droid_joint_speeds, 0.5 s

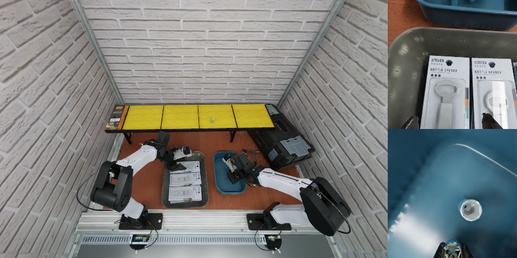R joints 33 76 29 -15 0 -1, 237 -149 34, 39 27 -88, 56 -83 0, 16. L joints -17 88 52 -36 38 59, 267 112 101, 5 -66 -75, -100 -10 2, 57. Camera -124 61 886, 63 -1 -78, 0 -100 1

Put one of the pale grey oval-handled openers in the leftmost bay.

[0.00, 0.01, 0.00, 0.01, 0.00, 0.00, 0.86, 0.00, 0.00, 0.00, 0.00, 0.01, 0.01, 0.33]
